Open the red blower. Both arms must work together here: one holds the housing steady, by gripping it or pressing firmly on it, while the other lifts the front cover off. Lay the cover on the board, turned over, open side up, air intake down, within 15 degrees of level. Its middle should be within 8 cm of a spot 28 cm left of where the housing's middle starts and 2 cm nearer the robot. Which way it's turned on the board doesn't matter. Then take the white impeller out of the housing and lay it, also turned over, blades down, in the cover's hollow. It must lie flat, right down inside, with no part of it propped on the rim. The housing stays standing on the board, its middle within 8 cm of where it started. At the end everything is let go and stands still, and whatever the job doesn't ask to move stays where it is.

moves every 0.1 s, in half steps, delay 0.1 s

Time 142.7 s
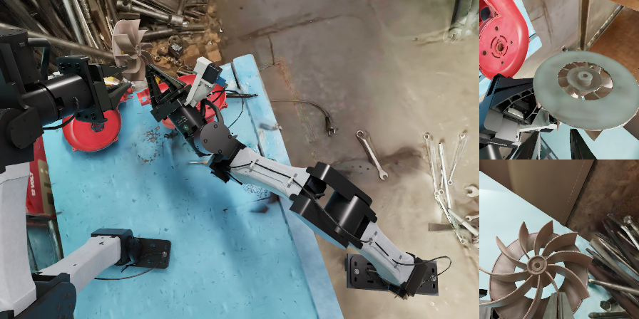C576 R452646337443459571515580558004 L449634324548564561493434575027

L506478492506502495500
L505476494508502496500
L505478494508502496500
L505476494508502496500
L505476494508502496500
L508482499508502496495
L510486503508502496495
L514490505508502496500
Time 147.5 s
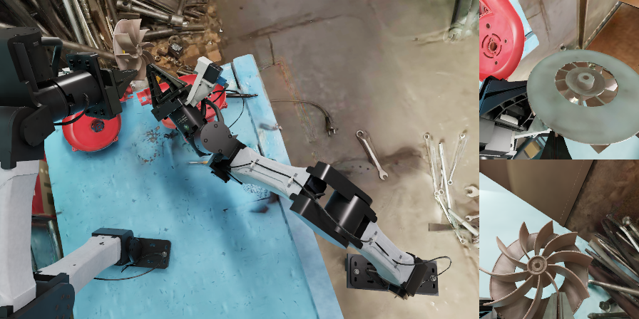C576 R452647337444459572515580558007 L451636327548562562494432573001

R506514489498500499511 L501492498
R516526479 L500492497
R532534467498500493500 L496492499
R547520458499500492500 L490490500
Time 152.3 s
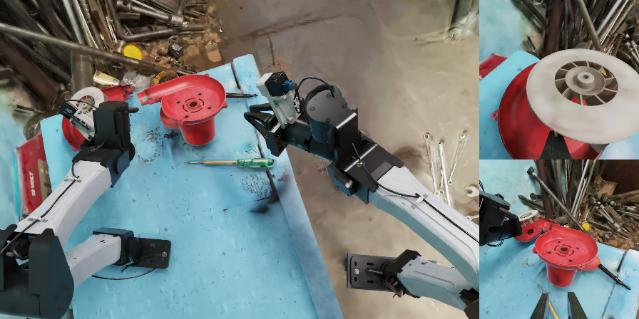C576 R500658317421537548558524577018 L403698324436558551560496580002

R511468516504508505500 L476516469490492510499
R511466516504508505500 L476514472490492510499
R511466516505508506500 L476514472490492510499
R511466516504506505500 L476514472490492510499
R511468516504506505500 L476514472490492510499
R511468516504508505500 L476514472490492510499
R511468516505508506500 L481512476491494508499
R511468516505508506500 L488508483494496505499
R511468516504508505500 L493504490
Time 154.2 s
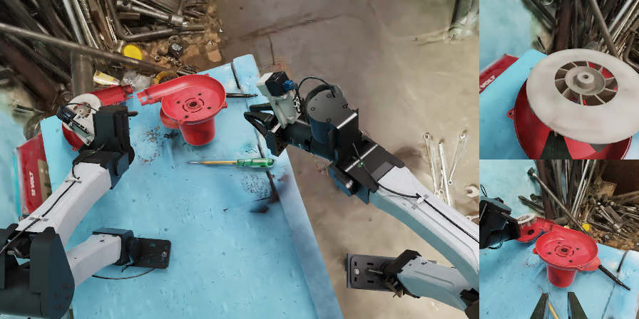C576 R500656317421536549558524578018 L400700321432557546558502582002

R509478512502506504500
R505492506
R502500504
R502500504
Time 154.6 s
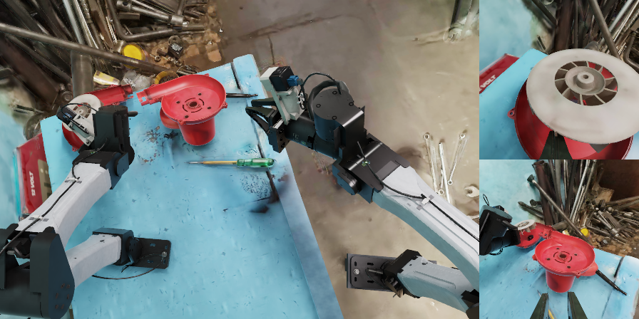C576 R501654318420534550559524577018 L400700321432557546557503582002

R502500504
R502500504
R504500505
R502500504
R502500504
R502500504
R502500504
R502500504
R502500504 L500506500
R502500504 L502514501
R502500504 L503528500
R502500504 L503536500
L502534497
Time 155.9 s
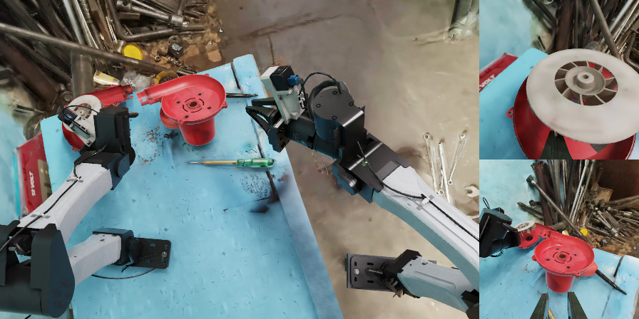C576 R501654318421534551560524577018 L400702320432557546557502582002

L504528498
L504524501
L504524501
L504518501
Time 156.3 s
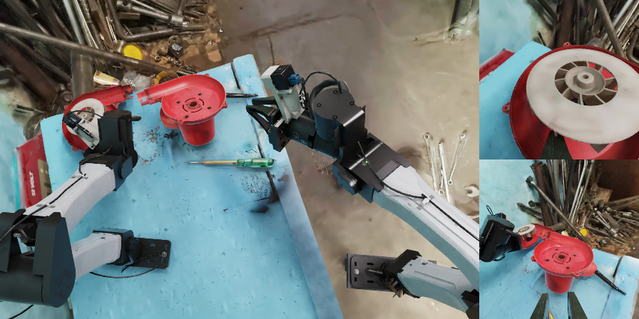C576 R501653319421534551560524576018 L400706320432557546557503582002

L504518501
L506518502
L506518502
L507514500
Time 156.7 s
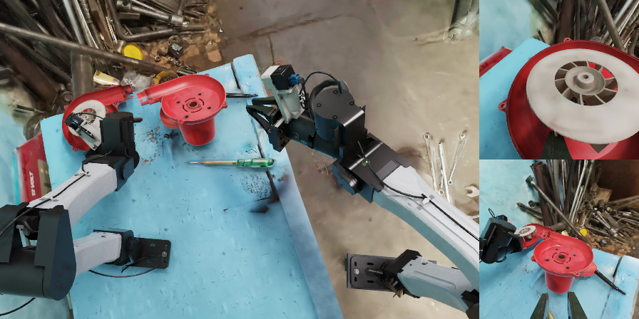C576 R501653319421534551560524576018 L400708320432557545557504582002

L506510502
L506508502
L506506502
L506506502
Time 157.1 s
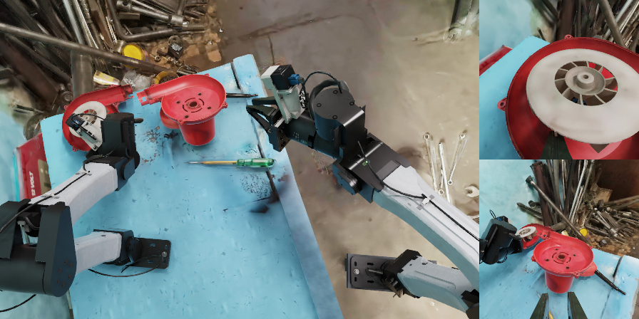C576 R501653319421534551560524576018 L400709320431557545557504582002

L506506502
L506506502
L506506502
L504506501
L504506501
L504504501
L505504504
L505502504
L505502504
L505502504
L505502504
R500500500500500500540 L505502504502500497516
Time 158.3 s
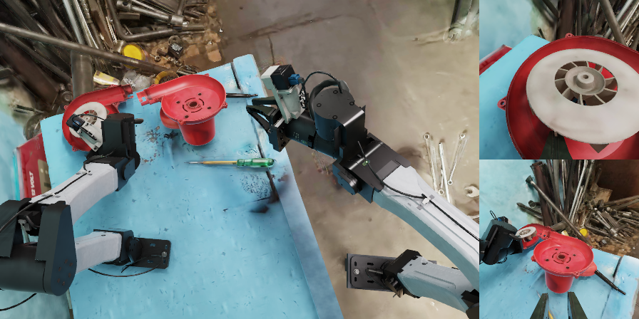C576 R501653319421534551560524576018 L400709320431557545557504582002

R500500500500500500540 L505502504502500497516
R500500500500500500540 L510492500502500497511
R500500500500500500534 L516486495
R500502500500500500522 L525466494505502496500
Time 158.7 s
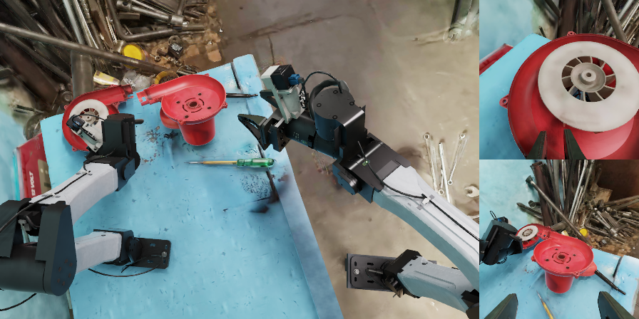C576 R501653319421534551560524576086 L400710318431559543557507582016

R500502500500500500506 L534448498510502497500
L536426502510506493500
L538406509511508488500
L532414517515506486500
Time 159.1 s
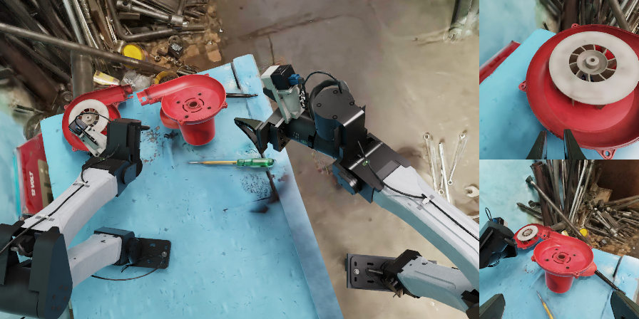C576 R501653319421534551560524576091 L403703312432561541559512580016

L533424522513510482500
L531438516506512482500
L534438515506512482500
L531444518508512483500
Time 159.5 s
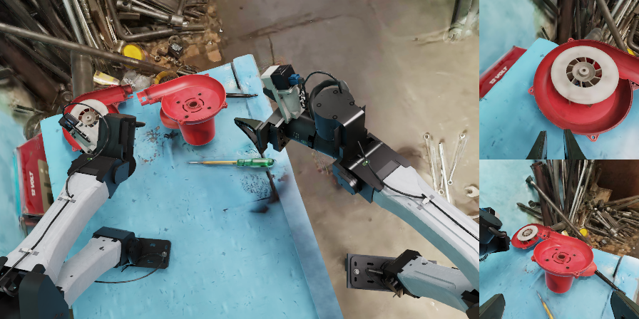C576 R501653319421534551560524576091 L406693312436564543561508579016

L530452517506512485500
L528458516505512486500
L526460515504512488500
L525462516504510488500
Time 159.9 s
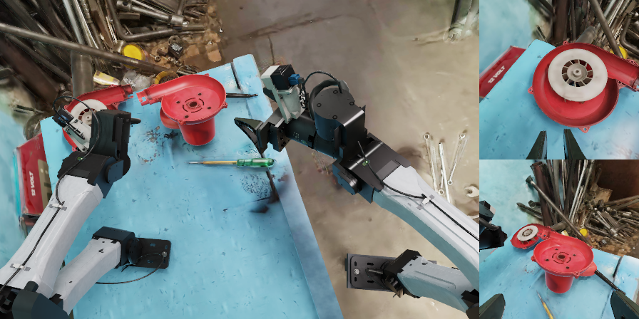C576 R501653319421534551560524576091 L407689312439566544563507577016

L524464515504510488500
L524468515506510489500
L522468514504510491500
L520468513504510491500
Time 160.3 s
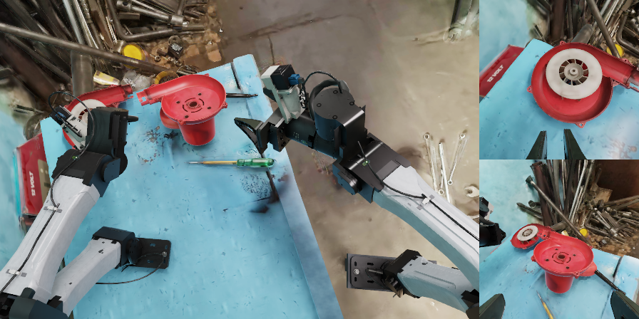C576 R501653319421534551560524576091 L408686311442568544565506576016

L521470516506510492500
L519474514506508492500
L518478513505508494500
L516480515505506494500
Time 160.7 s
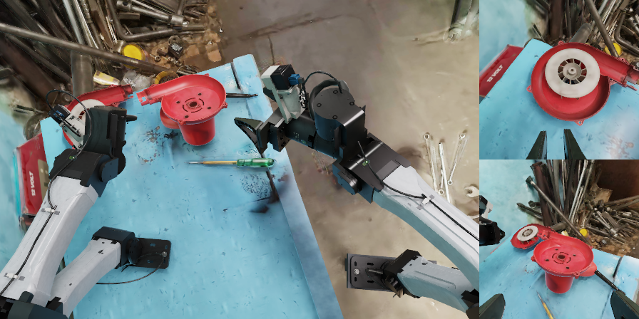C576 R501653319421534551560524576091 L409685312443569545566506575016

L516480515506506495500
L516480515506506495500
L516480515506506495500
L516480515506506495500
L516480515506506495500
L512484511505504494500
L511486508504504495500
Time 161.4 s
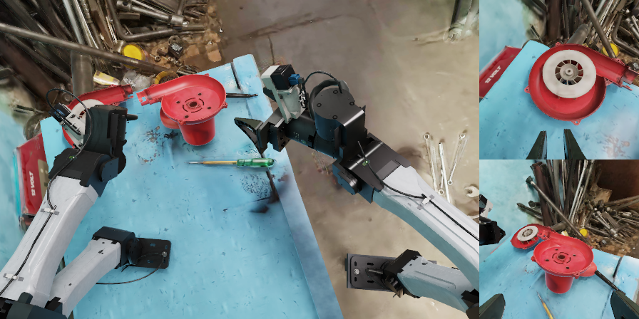C576 R501653319421534551560524576091 L409684312443568546566505575016

L511486508504504495500
L511488508504504495500
L511488508504504495500
L511488508504504495500
L511488508504504495500
L511488508504504495500
L511488508504504495500
L508490506504504495500
L505494504
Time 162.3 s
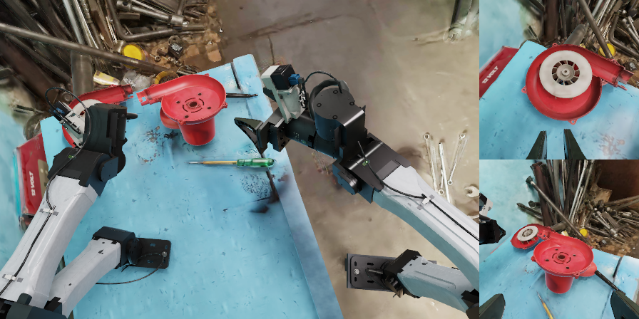C576 R501653319421534551560524576091 L410683313445569547567503574016

L503496502
hold
hold
hold
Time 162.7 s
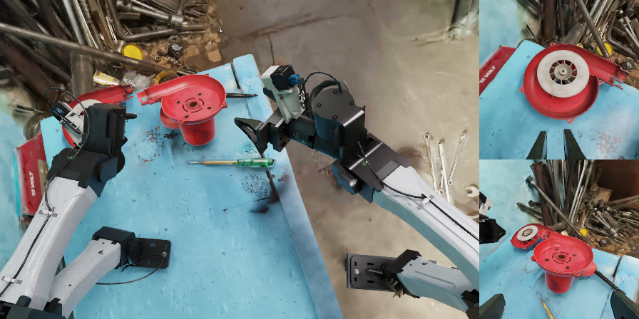C576 R501654319421534551560524576091 L411683313446569548568502573016

hold
hold
hold
hold
